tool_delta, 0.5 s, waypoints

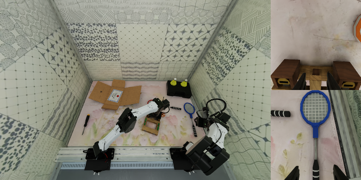R 510 756 304, 7 83 56, 99 1 -14, 52. L 164 820 360, 0 100 7, 94 2 -34, 31. Camera 859, 0 77 63, 100 0 0

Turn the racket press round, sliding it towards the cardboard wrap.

R500500500500500500501 L497501501498499499499
